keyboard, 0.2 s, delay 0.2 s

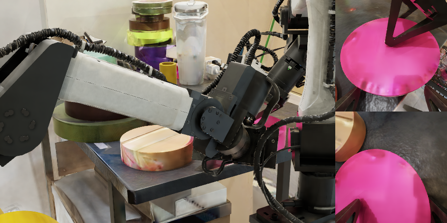R 157 314 878, -62 78 -5, 29 29 91, 93. L 120 331 765, 25 51 83, 95 1 -30, 94. Camera 350, -1 32 95, 100 3 0

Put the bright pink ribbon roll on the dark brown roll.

R> r1 w2 i1 L> a2 r6 i1 q2 j1
